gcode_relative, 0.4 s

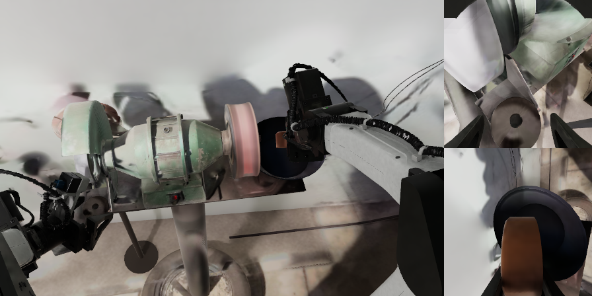R 397 -224 132, 55 -18 -81, -81 13 -57, 34. L 354 225 63, 62 -60 -50, -69 -73 3, 76. Camera -74 43 765, 60 -12 -79, -20 -98 0

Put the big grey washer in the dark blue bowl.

T1 G91 G1 X4.7 Y1.9 Z3.0 A0.5 B-0.8 C0.7 S0.0
T2 G91 G1 X0.4 Y-0.3 Z-0.1 A0.0 B0.0 C0.0 S76.9
